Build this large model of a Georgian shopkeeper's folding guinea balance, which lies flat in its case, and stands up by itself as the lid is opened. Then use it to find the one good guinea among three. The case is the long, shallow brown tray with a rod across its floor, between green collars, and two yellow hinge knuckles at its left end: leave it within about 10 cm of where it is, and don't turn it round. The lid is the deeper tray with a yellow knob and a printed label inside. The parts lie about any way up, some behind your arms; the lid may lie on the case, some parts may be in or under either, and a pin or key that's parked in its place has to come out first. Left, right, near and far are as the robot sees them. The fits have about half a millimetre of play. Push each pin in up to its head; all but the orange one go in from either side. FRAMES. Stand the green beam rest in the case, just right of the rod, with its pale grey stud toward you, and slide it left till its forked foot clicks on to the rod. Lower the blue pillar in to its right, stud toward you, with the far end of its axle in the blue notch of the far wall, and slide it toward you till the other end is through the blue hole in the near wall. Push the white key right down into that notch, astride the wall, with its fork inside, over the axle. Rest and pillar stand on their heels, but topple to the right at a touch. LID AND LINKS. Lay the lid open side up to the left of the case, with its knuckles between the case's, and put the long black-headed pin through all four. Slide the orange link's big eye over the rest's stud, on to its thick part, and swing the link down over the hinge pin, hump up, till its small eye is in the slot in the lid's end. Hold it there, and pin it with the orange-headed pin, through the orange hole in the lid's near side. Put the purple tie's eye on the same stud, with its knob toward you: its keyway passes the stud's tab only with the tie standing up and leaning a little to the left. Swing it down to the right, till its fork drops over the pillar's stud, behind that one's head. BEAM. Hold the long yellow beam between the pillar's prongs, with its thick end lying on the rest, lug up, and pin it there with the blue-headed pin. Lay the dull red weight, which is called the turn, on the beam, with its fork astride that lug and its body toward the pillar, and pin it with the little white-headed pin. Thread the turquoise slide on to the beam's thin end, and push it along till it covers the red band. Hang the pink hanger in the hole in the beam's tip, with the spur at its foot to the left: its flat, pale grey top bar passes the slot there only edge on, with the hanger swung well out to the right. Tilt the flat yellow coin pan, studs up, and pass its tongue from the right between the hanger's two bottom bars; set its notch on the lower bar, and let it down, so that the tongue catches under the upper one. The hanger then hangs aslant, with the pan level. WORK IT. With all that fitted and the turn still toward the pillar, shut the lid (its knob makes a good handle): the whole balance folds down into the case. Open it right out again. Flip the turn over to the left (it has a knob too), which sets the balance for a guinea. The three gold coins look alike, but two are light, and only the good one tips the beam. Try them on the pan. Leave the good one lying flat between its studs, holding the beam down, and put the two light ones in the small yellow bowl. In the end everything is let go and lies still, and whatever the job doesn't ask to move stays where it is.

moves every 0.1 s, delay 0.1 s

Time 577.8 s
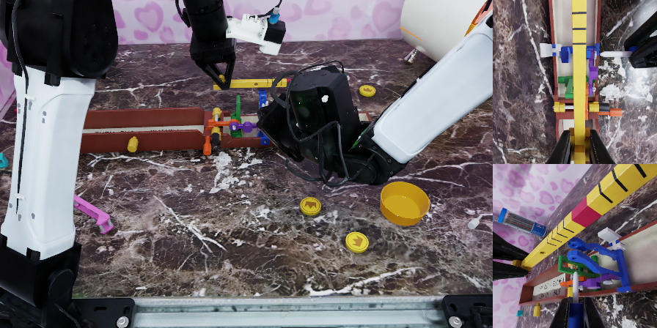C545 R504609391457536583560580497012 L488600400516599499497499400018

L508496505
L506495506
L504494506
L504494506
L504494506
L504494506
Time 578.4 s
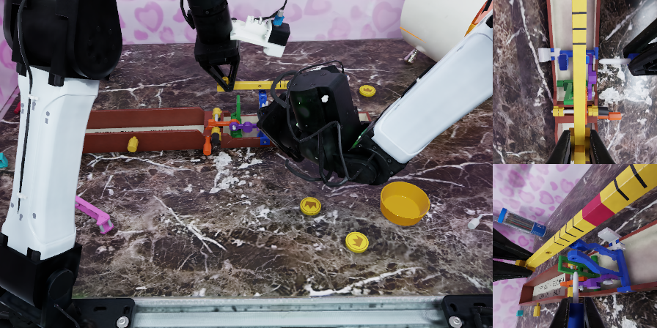C545 R504609391457536583560580497012 L489600400516599499497500400018

L504495505
L502498503
hold
hold
hold
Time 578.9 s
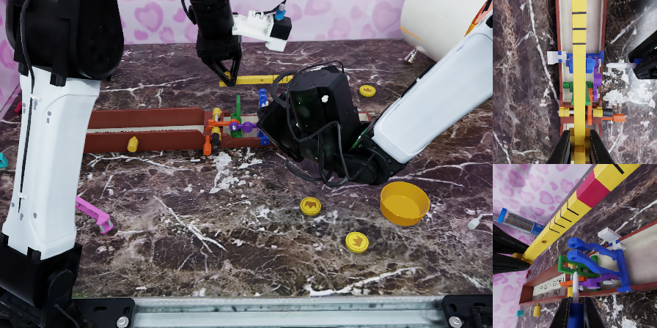C545 R504609391457536583560580497012 L490599401517599501498501400018

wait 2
L500503499
L501506499
L501508499499500500500
L501511499
L500512499
L500514499498500501500
L500511499
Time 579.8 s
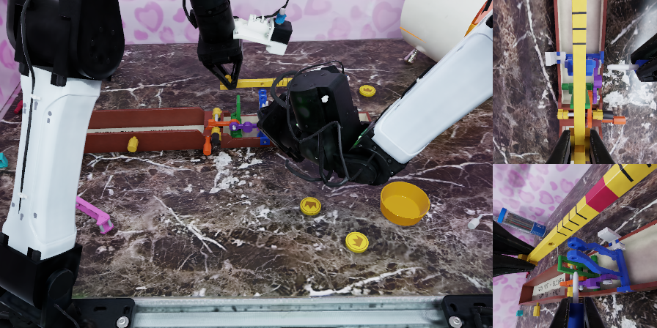C545 R504609391457536583560580497012 L490601401516599500498500400018

L501507500
L501504500
L500503500
L500503500
L500503500
L500503500
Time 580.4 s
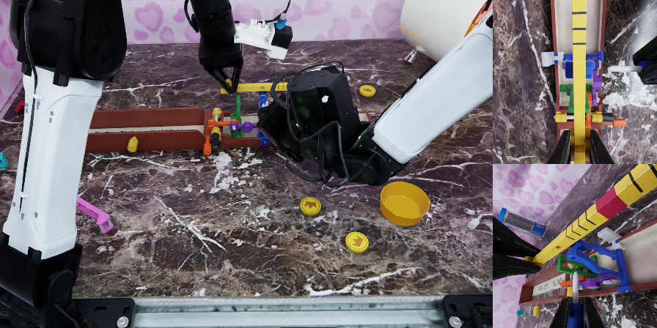C545 R504609391457536583561580497012 L490603401516599500498500400018

L499503499
L499502499
hold
hold
hold
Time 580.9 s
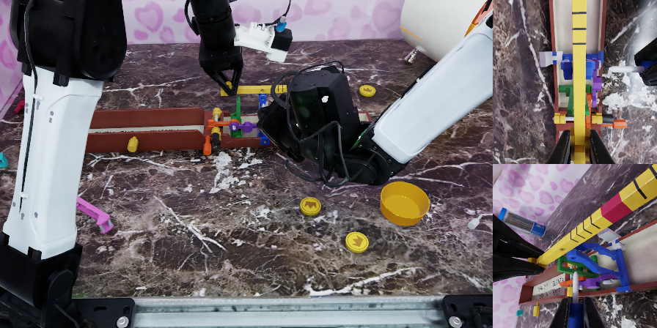C545 R504609391457536583561580497012 L490604401516599499498499400018

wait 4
L500498500
L500498500501501500500
L500499500
L500500500
L500501501
L500501501
L500501501
L500502501
L500502501
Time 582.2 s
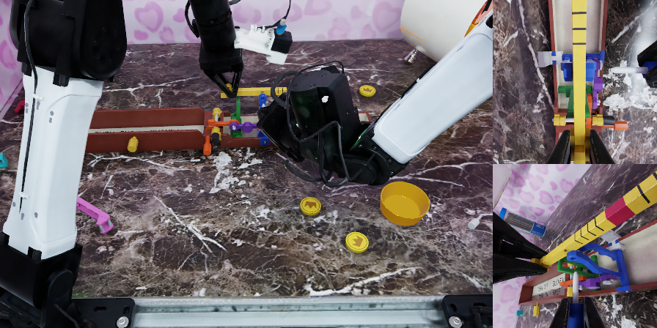C545 R504609391457536583561580497012 L490605401515599499498499400018

L500501501
L500501501
L500501501
L500501501
L500501501
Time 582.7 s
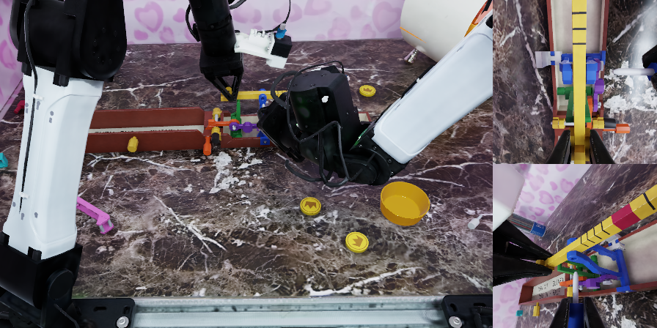C545 R504609391457536583561580497012 L490607401515599499498499400018

hold
hold
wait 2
R500500503
R500500505501499500500
R499499507
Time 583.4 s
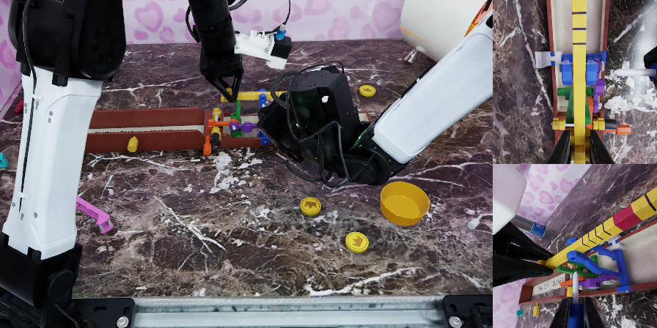C545 R504609391457536583561579497012 L490607401516599499497500400018

R498498508
R497496506
R495494504502498502500
R494492503502498502500
R494492503502498502500
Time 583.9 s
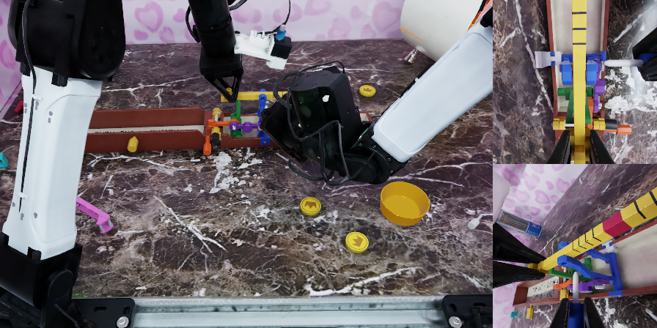C545 R505611392457538582563578497012 L490607401516599499497500400018

R495492504502499503500
R495492504502499503500
R495492503502499503500
R495493503
R497495502
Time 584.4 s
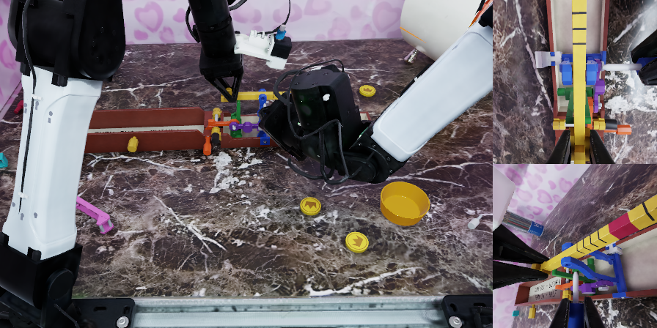C545 R504610393456536582561579499012 L490607401516599499497500400018

R498497501
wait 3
R501501501
R501501502500501500500
R501500503
R500500503
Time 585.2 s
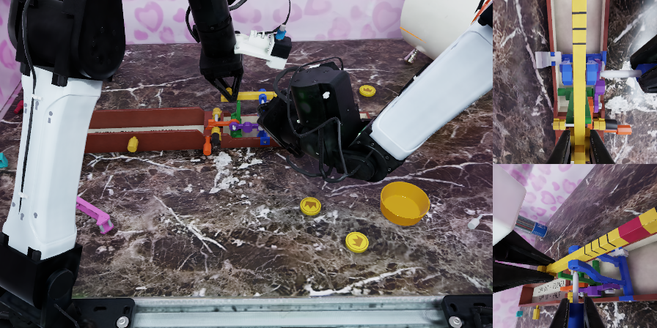C545 R504609393455535582561580499012 L490607401516599499497500400018

R500499503
R501500503
R501501503
R501501503
hold
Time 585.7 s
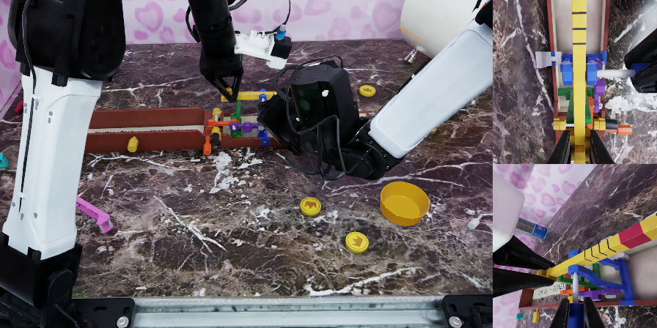C545 R504609395456535583560580499012 L490607401516599500497500400018

hold
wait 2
R500500501500500500507
R500501503
R500501504
R500500504
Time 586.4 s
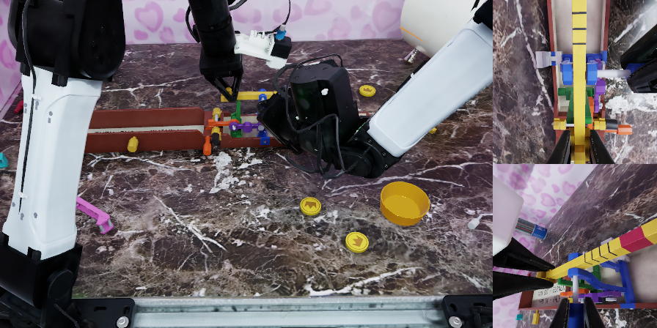C545 R504609396456534583560580499012 L490607401516599500497500400018

R500501504
R500501504
R499501504
R499501504
R500501502
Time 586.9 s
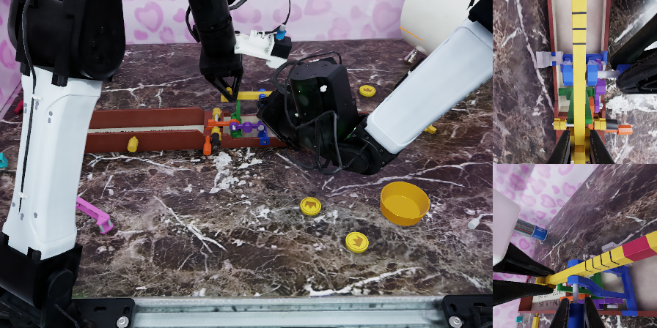C545 R503609397456534583560580499012 L490607401516599500497501400018

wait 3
R500501499
R498500498
R499501497
R499501497
R500501498
R500501498
R501501500
R502502502
R502502503
R501501504
R500501503
R501501502
hold
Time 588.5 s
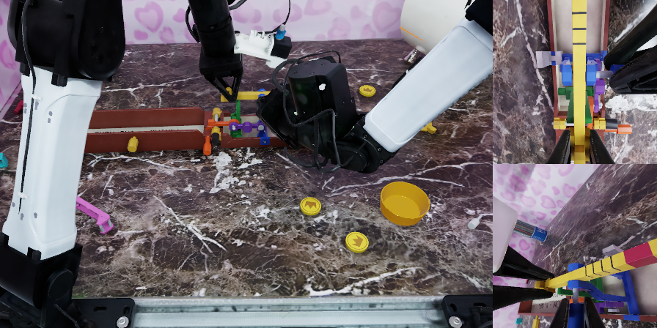C545 R503609398456534583560580499012 L490607401516599500497500400018

hold
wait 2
L500500501500499500514
L500500501500499500507
hold
hold
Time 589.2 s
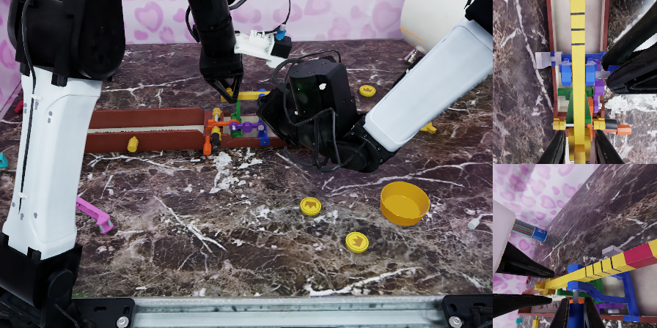C545 R503609398456534583560580499012 L490607401516599499497500400025

hold
hold
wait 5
R500501501499500499500
R500500503
R500500504498499499500
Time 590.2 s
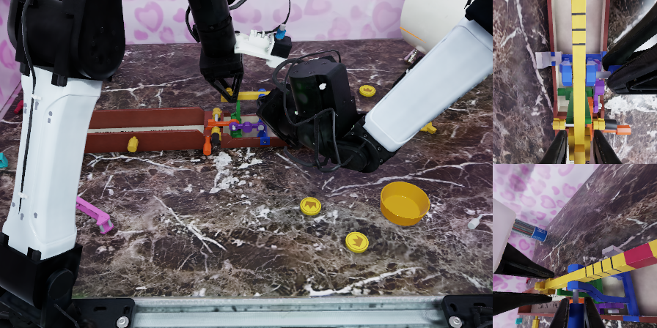C545 R503609398456534583560580499012 L490607401516599499498500400025

R500500506
R500500506498499499500
R499500505
R499501504
R500501505
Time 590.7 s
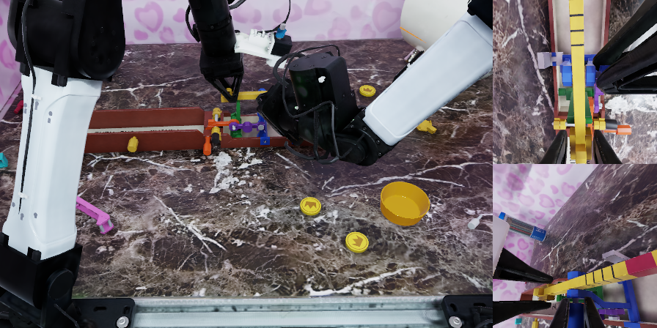C545 R503609400455536582561580498012 L490607401516599500498500400025

R500501504
R500500504
R500500503
R501501504
R501501504
R501501504
R501501503
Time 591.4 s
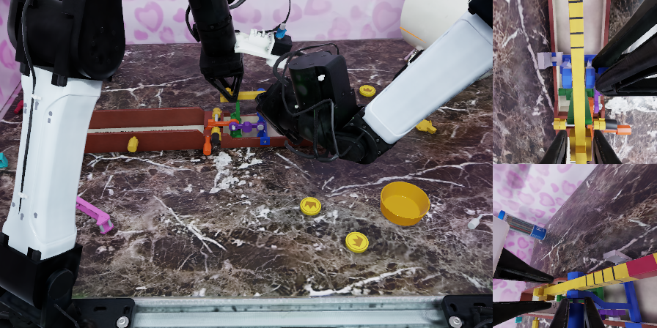C545 R503609400454536581561579499012 L490607401516599500498500400025

R501501503
R501500502
R501501502
hold
hold
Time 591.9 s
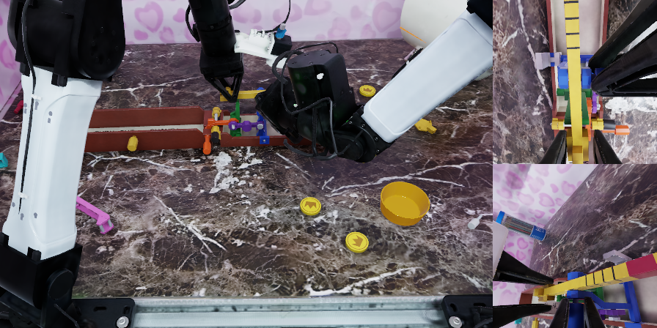C545 R503609401454536581561579498012 L490607401516599500498500400025

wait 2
R500500499
R499500497
R499500497499500499514
R500500498499500500505
R499499498
R498497498501500501495
R498497497
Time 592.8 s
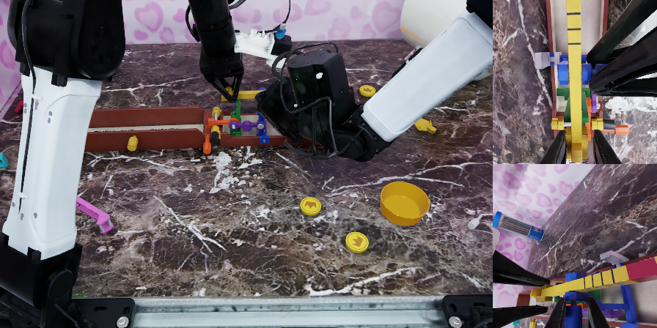C545 R504610401455537581561579497017 L490607401516599500498500400025

R498498497
R499498498
R500498498
R499498498
R499498498
R499498498
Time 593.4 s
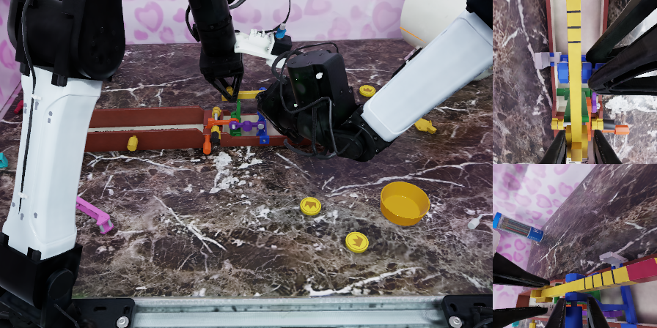C545 R504610401456537582562579497017 L490607401516599500498500400025

R499498498
R499498498
R499498498
R499499499
hold
